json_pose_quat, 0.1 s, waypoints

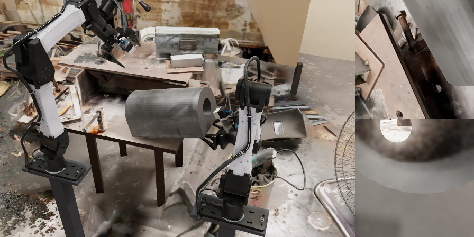R 312 -149 64, 24 96 -13, 97 -23 10, 83. L 336 162 313, 39 -50 -78, -70 40 -60, 92. Camera -707 -382 845, 77 27 -57, 33 -95 0
{"right": {"position": [0.312, -0.149, 0.064], "rotation": [0.380, -0.570, -0.489, -0.540], "gripper": 0.083}, "left": {"position": [0.336, 0.162, 0.313], "rotation": [0.058, -0.441, 0.833, -0.328], "gripper": 0.092}}

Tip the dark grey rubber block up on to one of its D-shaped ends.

{"right": {"position": [0.299, -0.138, 0.090], "rotation": [0.375, -0.598, -0.487, -0.515], "gripper": 0.082}, "left": {"rotation": [0.061, -0.443, 0.832, -0.328]}}
